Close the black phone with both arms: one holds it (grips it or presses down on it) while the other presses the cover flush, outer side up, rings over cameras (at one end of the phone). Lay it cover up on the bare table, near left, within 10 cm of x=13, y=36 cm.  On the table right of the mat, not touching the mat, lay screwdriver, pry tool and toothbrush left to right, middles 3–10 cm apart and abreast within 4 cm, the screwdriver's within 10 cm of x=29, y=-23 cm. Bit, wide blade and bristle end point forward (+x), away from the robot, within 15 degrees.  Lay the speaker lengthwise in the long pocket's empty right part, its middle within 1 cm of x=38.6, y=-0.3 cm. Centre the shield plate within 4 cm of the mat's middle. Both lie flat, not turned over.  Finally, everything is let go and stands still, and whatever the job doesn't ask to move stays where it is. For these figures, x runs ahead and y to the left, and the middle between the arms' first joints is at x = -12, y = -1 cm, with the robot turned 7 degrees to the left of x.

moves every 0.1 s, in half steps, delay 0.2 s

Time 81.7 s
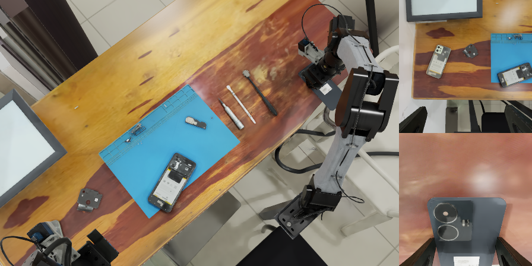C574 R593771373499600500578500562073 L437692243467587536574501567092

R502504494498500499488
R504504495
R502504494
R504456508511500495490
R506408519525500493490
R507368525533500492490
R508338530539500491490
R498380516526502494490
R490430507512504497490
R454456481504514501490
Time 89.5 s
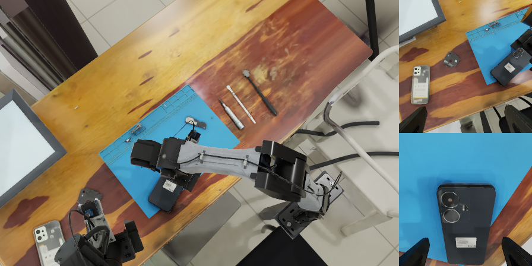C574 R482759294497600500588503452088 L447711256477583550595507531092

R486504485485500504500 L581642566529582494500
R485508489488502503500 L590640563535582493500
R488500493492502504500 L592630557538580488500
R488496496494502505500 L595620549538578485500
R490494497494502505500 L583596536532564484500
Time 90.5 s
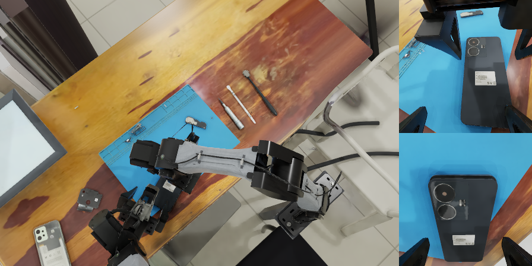C574 R481761292497600494588500453088 L465759278529561574590509458092

R493494502 L522504496502508494500
R495494504 L520504497501508496500
R496496505 L520504497501506496500
R499498504 L520504497501506496500
R501500506 L515504496501506496500
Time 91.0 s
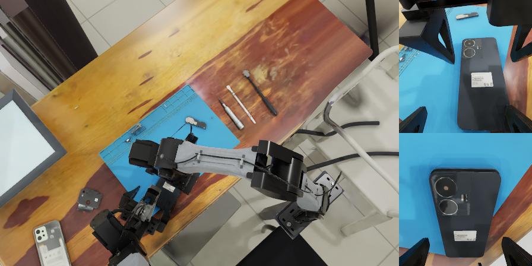C574 R480761291496600492588500453088 L466760278531559575589510455092

L508502499
L506502499
hold
hold
hold
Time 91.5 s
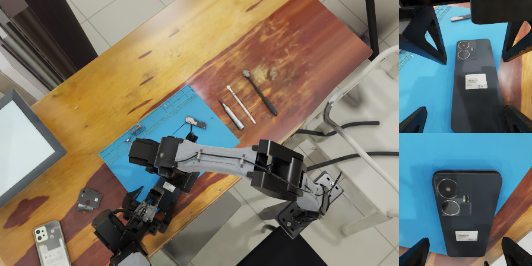C574 R480760291495600492588500452088 L468760278534558574588508453092

hold
R500504497501500498460 L500500497
R499506494501500498460 L501500496
R496510492500500500460 L503510490497500498500
R494512488502500501460 L502518487492500497500
R495512486502500501463 L503526485488500496500
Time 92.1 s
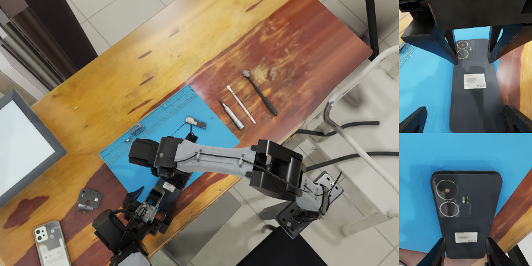C574 R480761291496600491588500452043 L469761277535558574588508452092

R497512488502500501483 L501532486488498496500
R501512488 L497530488488498499500
R504512488 L494530488488498499500
R505512486 L493524490490496500500
R505512486 L491520491492496501500
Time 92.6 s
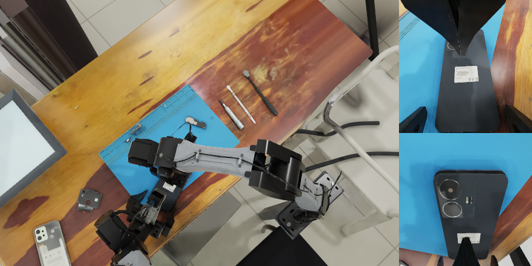C574 R479762292495600492588501452000 L471765275538561570587502451092

R505512486 L489514495493496502500
R507510488 L489512495493496502500
R505508494 L491508496495496504500
R504504498 L490506497496496502500
L490504497
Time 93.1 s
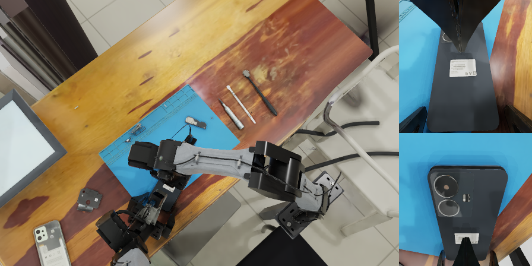C574 R479763290495600492588500452000 L471768274539563567587499451092

L491504499
L491502499
L493502500
L494500501
L497500500
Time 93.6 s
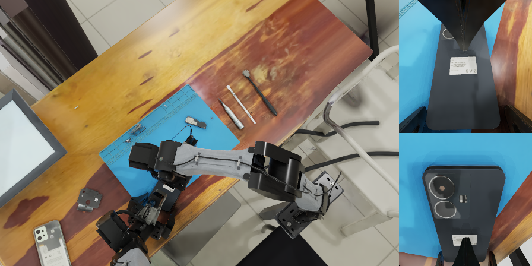C574 R479763290496600492588500452000 L471769274538564567587499451092

L497500500
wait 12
L497500500499500502470
L497500500499500502470
L500500500500500500485
L500498500500500500487
L500498500500500500487
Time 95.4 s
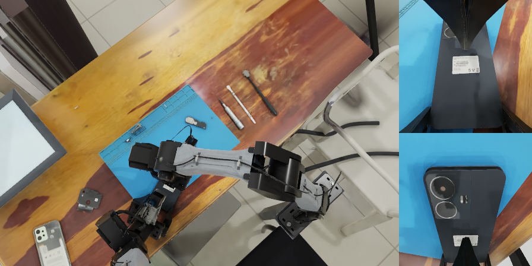C574 R479763290496600492588500452000 L470769274537565567588499452076

L500500500500500500487
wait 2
R497504500
R497510500
R500516500
R503522500
R507526500499500494500
R510530500499500492500
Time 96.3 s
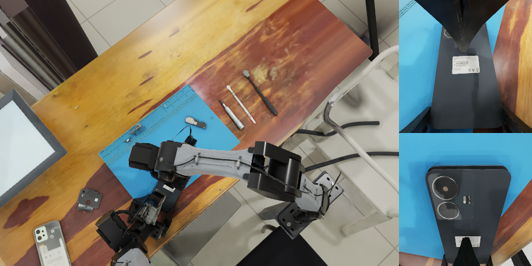C574 R479764290494600492588501452000 L470769274537565567588499452076

R514536498498500489500
R518542499499500487500
R523546499498500486500
R528556498499500482500
R533560499500500480500
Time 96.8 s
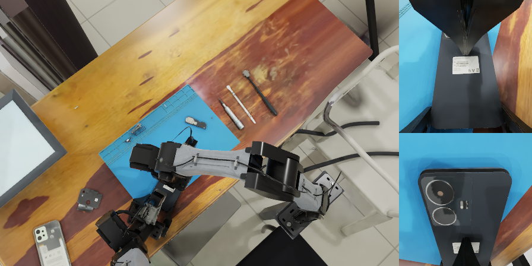C574 R479766290496600492588500452000 L470769274537565567588499452076

R536562499498500479500
R536560499498500479500
R536560499498500479500
R536560499498500479500
R536560499498500479500
R536560499498500479500
R536560499498500479500
R536560499498500479500
R536560499498500479500
R536560499498500479500
R536560499498500479500
R516526499500500490537
R496494499499500502537
R496458505499500502521
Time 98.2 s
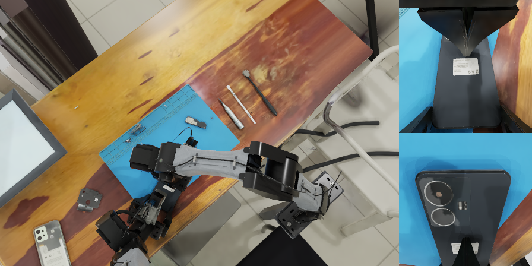C574 R480767290497600492588499452008 L470769274537565567588499452076

R495422511
R506398539502490504500
R511388570503476512500
R513412594506444512500
R507440606509418511500
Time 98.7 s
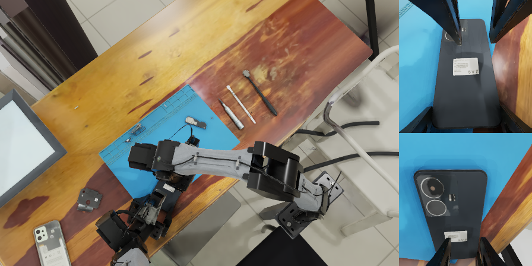C574 R483760290503600490589493455037 L470769274537565567588499452076

R504466607513392509500 L497454515516500505490
R510480606514378505500 L493410527533500509490
R514492609515370503500 L493384530539502511490
R515498612514368501500 L501376526540504507490
R515502612514366501500 L504414505526502499490
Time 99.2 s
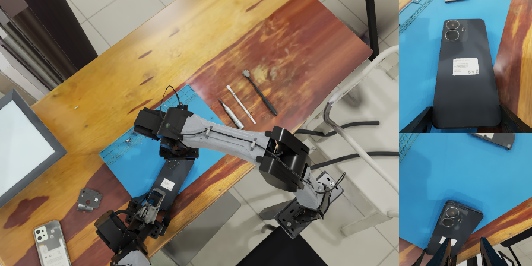C574 R486751309501600496600499505037 L468764275533563570588506454076

R512502613515364503500 L499446487515500493490
R510518606512372507500 L472466447507484490490
R509534600512380507500 L447470417504470491490
R513550574508404503500 L425474389505460496490
R520564547502424497500 L419480380504456501490
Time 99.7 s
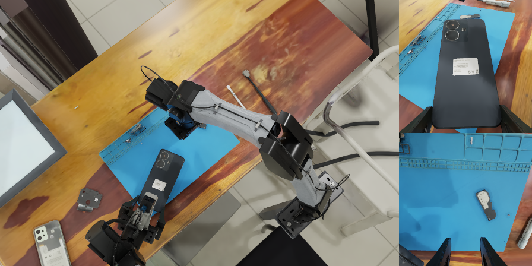C574 R489752329496600505568499573037 L463755270525560576593506464076

R516556522498450493500 L408488379509456511490
R513542509495472496500 L399488384514456522490
R508524506494486498500 L398490389517458527490
R508516506494494498500 L404492393521460525490
R507512508 L424502417521468518490
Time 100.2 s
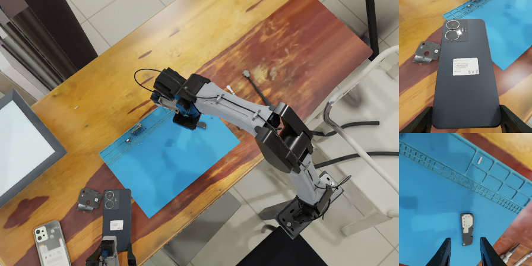C574 R490760337493600507536496593037 L440755241490565576600506508076

R507512508 L444508437520476510490
R507512508 L481526469514490498490
R505512506 L499542487510498490490
R504508505 L512542501507504488490
L515538503504504488490
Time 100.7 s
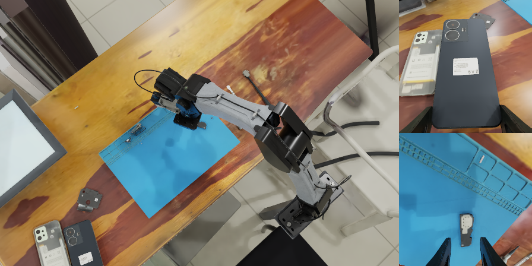C574 R491761337494600507534496594037 L426761222469563571594508534076

R494496501 L511522505504506495490
R493494500 L508512506504506498490
R493494502 L502500507506506502490
R496496502 L502498507505504504490
R498496503 L500498507505504504490
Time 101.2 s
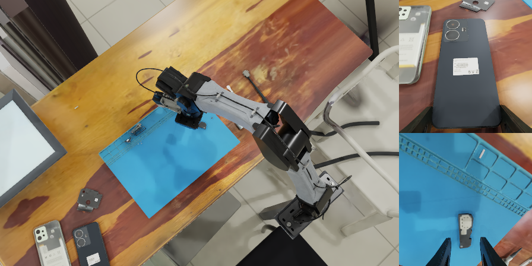C574 R491762337495600504534498594037 L429769221475567570594499534076

L501498506505504504490
L501498506505504504490
L501498506505504504490
L501496506505504504490
L499496504
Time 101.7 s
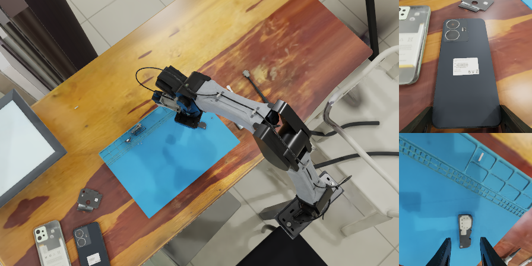C574 R491762337494600504534498594037 L429769221476566571594498534076

L499496504
L499496504
L498494503
L498494503
L498496503
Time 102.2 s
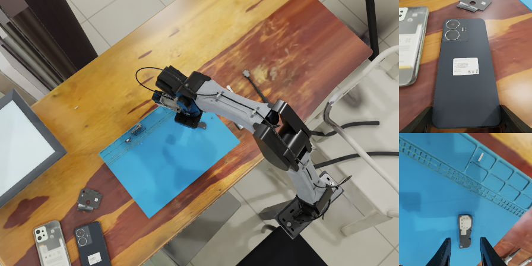C574 R491762337494600504534498594037 L429769222476566572595499532076

L498496503
L499496504
L500496503
L500496503
hold
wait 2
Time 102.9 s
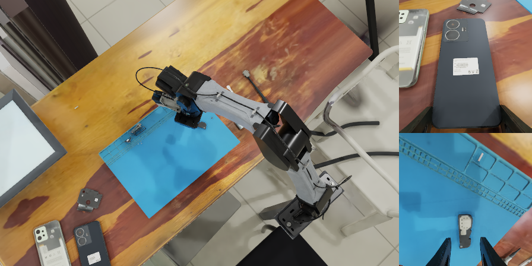C574 R491762337494600504534498594037 L429769222476565572595499532076

hold
R504514501500500497500 L500500500500498500516
R508526499498500496500 L500500500500498500516
R512540497496500492500 L503500500498498499512
R514550495494500491500 L504506495
R513548492494500491500 L487464501501498516500
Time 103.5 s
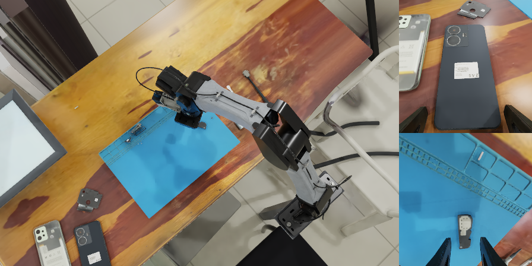C574 R491763338495600504534498594037 L429768223475563574595499532091

R513542492494500491500 L474422506508498533500
R513532492496500492500 L471400509510500537500
R510526493498500493500 L481404509512500528500
R509520494 L495448506505500506500
R508516496 L498478503499500494500
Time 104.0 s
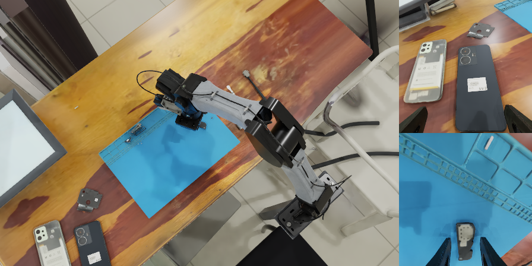C574 R492769337499600501534500594037 L425756224465555576593515532091

R508514496 L494500522483504483500
R508514496 L488506541468508479500
R508514496 L481512567450514476500
R508514496 L476522577440516474500
R508512496 L468528581432516478500
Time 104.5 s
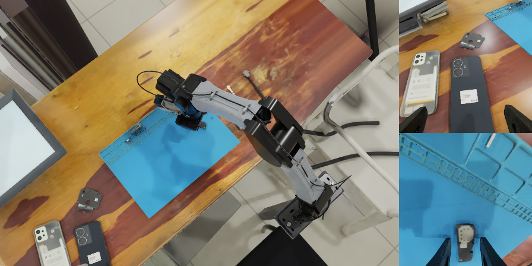C574 R492769337499600501534500594037 L427752231475561575596509525091

R506512495 L464532580429514485500
R506508495 L454528583431514497500
R504506498 L449524584433516503500
R504504498 L446520587437518511500
R504504498 L445514589438520517500
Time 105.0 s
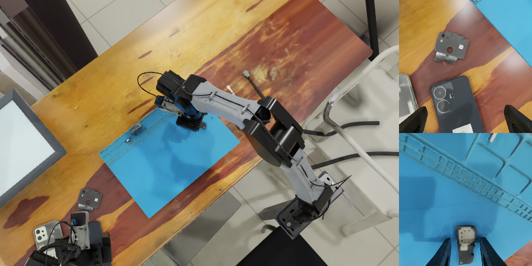C574 R493770337500600500534500594037 L425754253499587550600499502091

R504504498 L446512584443520520500
R504504498 L446512582448520524500
R504504498 L453526557457516521500
R504504498 L461540541466512520500
R502504497 L471540513475506514500
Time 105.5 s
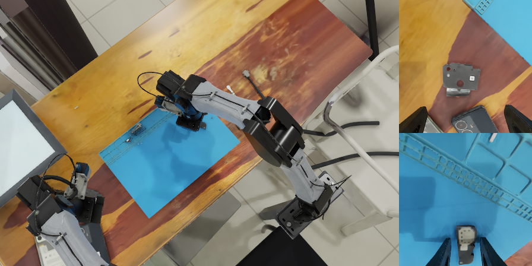C574 R493770337500600500534500594037 L418756274501598519599502484091

R504504498 L478534499482502511500
R504504498 L484520495487500508500
R502504497 L488512496490500507500
R504504498 L488512499491502506500
R504504498 L490512497491502506500
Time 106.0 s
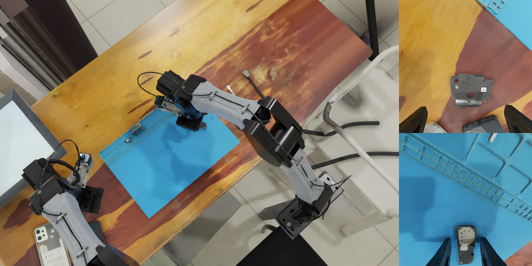C574 R493770337500600500534500594037 L416760277497600509598505480091

R504504498 L490512500491502506500
R504504498 L491512499491502506500
R504504498 L493510500492502504500
R504504498 L496506499
R504504498
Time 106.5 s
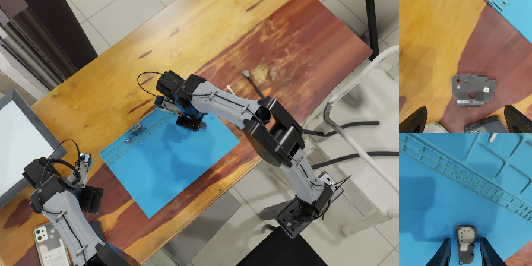C574 R493770337500600500534500594037 L415761277496600507598506480091

R504504498
R504504498
R504504498
R502504497
R504504498498500499472 L504500501501500498491
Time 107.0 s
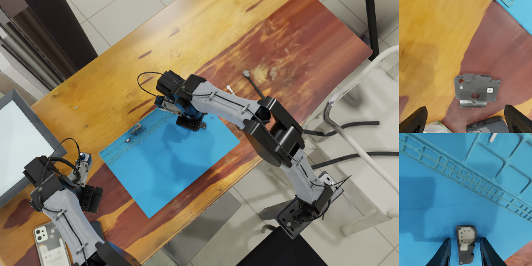C574 R493770337500600500534500594037 L414762277494600506598507480091

R504504498498500499472 L504500501503500500491
R504504498501500498487 L508514499500500497495
R504504498501500498488 L516528495498500493500
R494452505509500509488 L519540491494500491500
R485402514516500522488 L519554487491500489500
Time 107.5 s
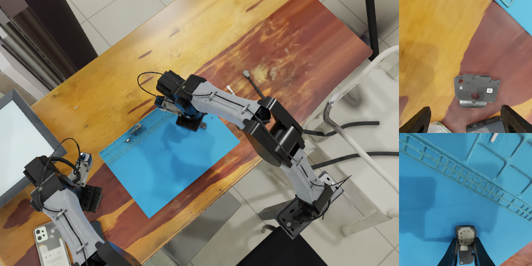C574 R493770336500600500534500594021 L414762277494600505598507479083

R482364514520500527490 L517552487493500490500
R475334517524500532490 L517544487494500491500
R473370513518492523490 L514532491496500492500
R469420509510484510490 L510526493496500495500
R441460506506454499490 L509520494
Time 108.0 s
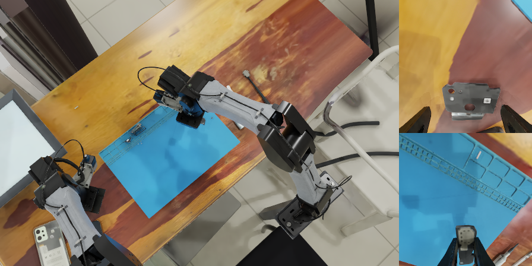C574 R492758337492599506534497594021 L416768276498600501598502479083

R413480504504426491490 L509516494
R386498496505398489490 L508512496
R371504490506380492490 L508512496
R371506493515378506490 L508512496
R376510497523382519490 L508512496
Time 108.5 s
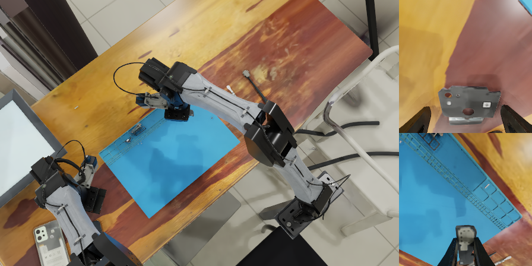C574 R480755339497600503500497600021 L416770276499600500598501479083

R409524493520404517490 L506510495
R430536494516424509490 L505506496
R460530491507452500490 L503504500
R474520491502470497490
R479494492502484501490
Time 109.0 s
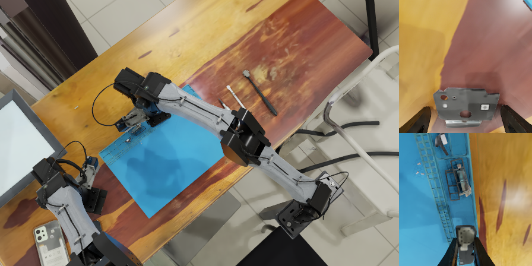C574 R462764339489599507444488582021 L417771275500600499598500479083

R479476492502490507490
R480472490502492507490
R483472490502494507490
R483472490502494507490
R484474488501494506490
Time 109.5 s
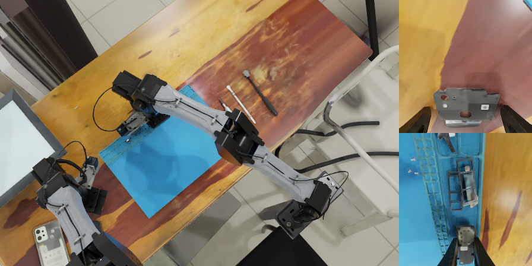C574 R461769340491599506437490577021 L417771275500600499598500479083

R484476491501496506490
R485480494501498506490
R494494495
hold
R502502497
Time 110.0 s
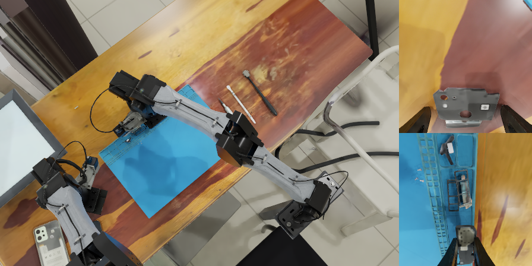C574 R459765339489599508436487576021 L417771275500600499598500479083

hold
R502502497
R502502497
R501502498
hold
R504508498497500498490
R507514498495502496490
R506522499496502495490
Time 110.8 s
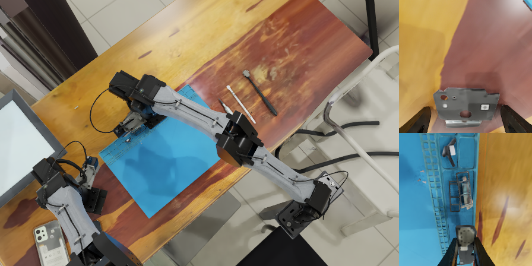C574 R459765338489599507436488576021 L417771275500600499598500479083

R504528501496502495490
R503528502
R503522502
R503516502500502497490
R504514501
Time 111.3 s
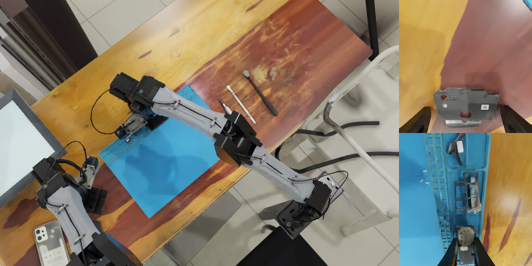C574 R460768337491600504435491576021 L417771275500600499598500479083

R502508504
R502510504
R503510502
R503508502
R503510502
R502506504
R502506504
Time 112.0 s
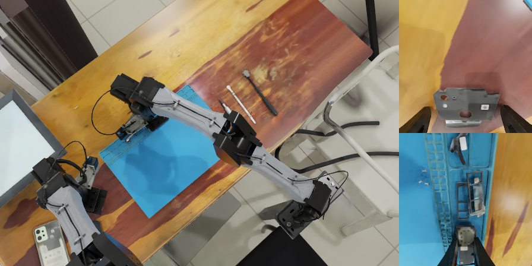C574 R461770337492600504435492576021 L417771275500600499598500479083

R502506504
R502506504
R502506504
R502506504
R502502501500502497514 L503502500501498498469
R501496498500502497510 L503502500501498498469
R492442504506502512506 L502502497501498498485
R485390507511500523500 L502502497500498497488
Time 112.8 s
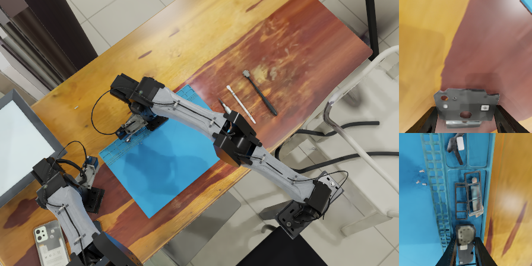C574 R460770337492600505436491576027 L417771275500600500598500479066

R484328505519500536500 L494452505510498507488
R482274507524500545500 L484400515520498517488
R506270502518508540500 L483362517525498523490
R530296497509516531500 L479330519528498526490
R585342488491538513500 L497372518520498517490
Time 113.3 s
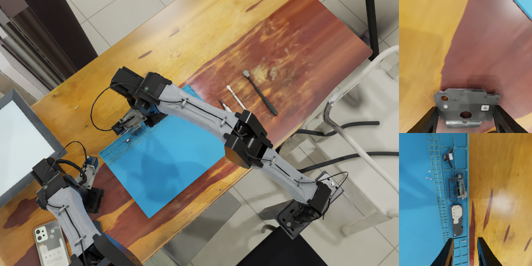C574 R459751338479597512438478576030 L417768276498600502598502479065

R625366485477558501500 L510426520510498507490
R653370490476578512500 L549468541500498497490
R660360498483590530500 L584480561495498494490
R667356491489594539500 L611488586495498494490
R665358487489594542500 L625500593495494494490
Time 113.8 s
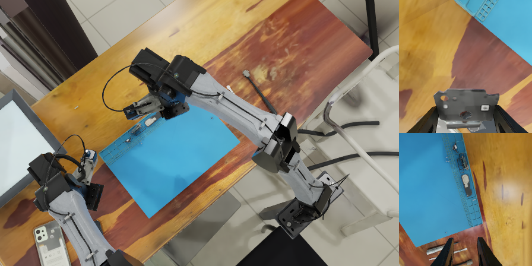C574 R479725335480597511463482591030 L422754279494600508597507477065

R658376487489594542500 L627504597499490494490
R654392489486594539500 L623502602504486495490
R653418490486594537500 L621498605508486499490
R653438490485592534500 L623500607510486500490
R636468490484582525500 L613500597510486500490
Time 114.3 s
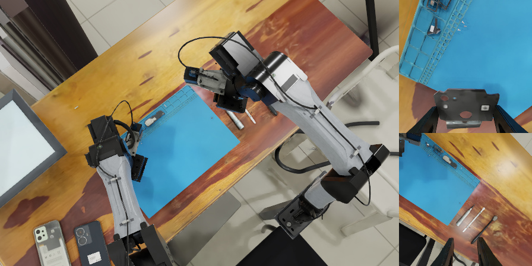C574 R513701335468592524527485595030 L451757299499600504596501473065

R619488490485574521500 L598498589510486500490
R584496490488554516500 L564514561503486500490
R560494489493538512500 L539528541497486500490
R531488488497520510500 L514538515493488500490
R517486487500510507500 L500536503490490500490
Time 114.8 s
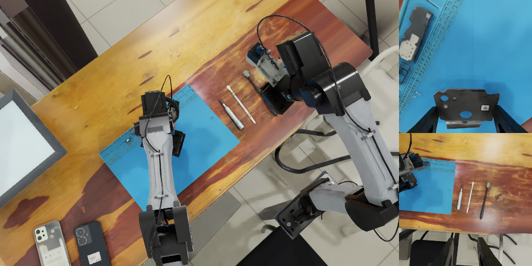C574 R538698335470590532571498571030 L474762316500600506597502475065

R508484489501506506500 L496518502494494501490
R507484490 L492506507499496502490
R509484491 L493494510
R509484491 L494494508
R508486493 L494494508
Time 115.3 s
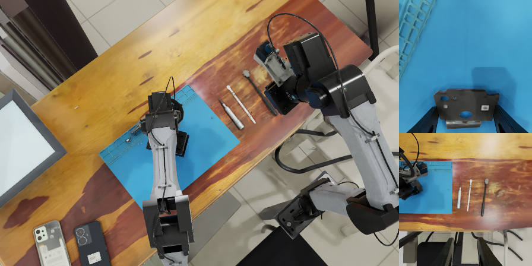C574 R540698335471590533575500566030 L475770315501600500598499478065

R504488495 L494494508
R501492498 L492494507
R500494500 L495494504
R502494501 L495494504
R500494503 L494494501
